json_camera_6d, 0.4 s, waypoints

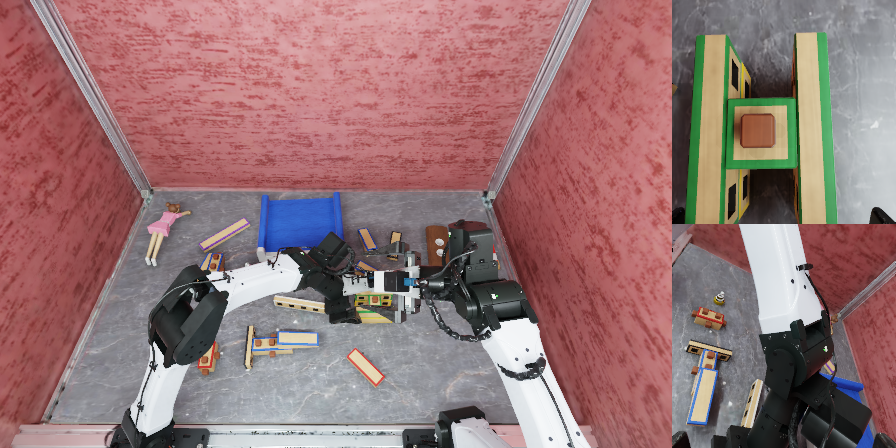R 57 100 653, -93 2 37, 4 -99 13, 89. L 50 200 918, 58 53 62, 0 76 -65, 88. Camera 893, 0 -64 -77
{"right": {"position": [0.057, 0.100, 0.653], "rotation": [-0.373, -0.138, -0.918, 0.037, -0.990, 0.133], "gripper": 0.089}, "left": {"position": [0.050, 0.200, 0.918], "rotation": [0.812, -0.377, -0.445, -0.001, 0.762, -0.648], "gripper": 0.088}}

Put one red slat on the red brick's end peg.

{"right": {"position": [0.057, 0.098, 0.658], "rotation": [-0.382, -0.148, -0.912, 0.039, -0.989, 0.144], "gripper": 0.057}, "left": {"position": [-0.006, 0.162, 0.856], "rotation": [0.804, -0.478, -0.354, 0.138, 0.729, -0.670], "gripper": 0.090}}
